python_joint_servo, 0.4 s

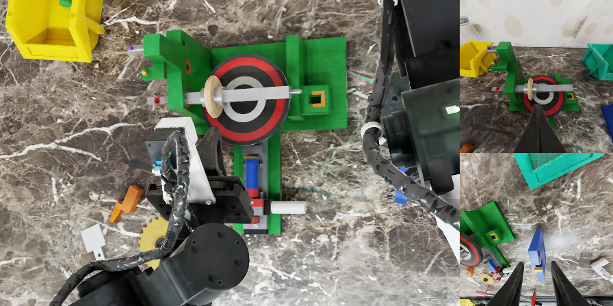R joints 13 107 92 -66 -4 34, 370 -206 122, 13 10 -99, -33 -93 -14, 41. L joints -56 102 63 -7 -46 -36, 353 16 135, 88 2 -47, 2 -100 0, 0. Camera 299 -189 692, 7 32 -95, 3 -95 -32
right.servo_j([0.225, 1.863, 1.601, -1.160, -0.073, 0.587])
right.gripper.move(0.041)
left.servo_j([-0.976, 1.781, 1.105, -0.114, -0.811, -0.633])
left.gripper.move(0.000)

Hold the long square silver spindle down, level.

right.servo_j([0.306, 1.820, 1.579, -1.107, 0.119, 0.479])
right.gripper.move(0.042)
